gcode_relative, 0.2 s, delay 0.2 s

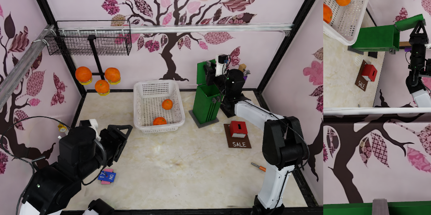R 583 -157 326, 94 34 6, 34 -94 0, 37. L 180 188 369, 77 -48 -42, 23 -39 89, 61. Camera -139 77 873, 65 -1 -76, -2 -100 -1

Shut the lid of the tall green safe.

T1 G91 G1 X0.1 Y0.0 Z-0.4 A0.0 B0.0 C0.0 S26.5
T2 G91 G1 X0.0 Y0.0 Z0.0 A0.0 B0.0 C0.0 S60.3
